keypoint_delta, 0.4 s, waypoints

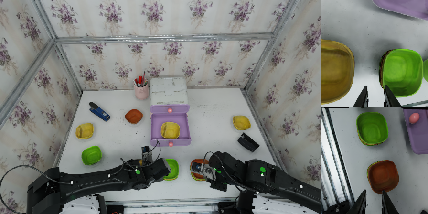R 187 722 245, -36 87 34, 26 -25 93, 26. L -27 794 278, 19 88 44, 96 -27 12, 26. Camera 877, 0 77 64, 100 0 0

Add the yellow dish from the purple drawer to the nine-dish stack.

R488459531486491509516506498 L470461517464510507450494506
